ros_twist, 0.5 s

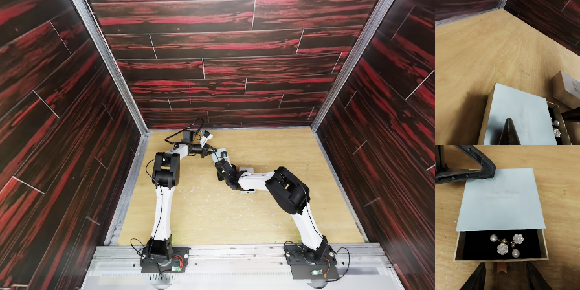R 423 41 26, 76 15 -63, 20 -98 0, 45. L 530 90 51, 13 -94 -33, -88 -26 41, 0. Camera -112 61 892, 63 1 -78, -1 -100 -3

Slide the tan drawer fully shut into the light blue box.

right_twist: {linear: {x: 0.030, y: 0.008, z: 0.000}, angular: {x: 0.01, y: 0.00, z: 0.00}}
right_gripper: {position: 0.046}
left_twist: {linear: {x: 0.000, y: 0.000, z: 0.000}, angular: {x: 0.00, y: 0.00, z: 0.00}}
left_gripper: {position: 0.000}
